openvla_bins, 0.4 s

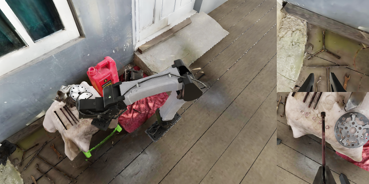R -167 129 673, -36 39 84, 34 -79 51, 5. L -688 313 791, -42 27 87, 47 -75 46, 29. Camera 1014, -1 -52 -85

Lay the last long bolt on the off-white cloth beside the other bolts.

99 147 115 130 134 144 0 128 128 128 128 128 128 83
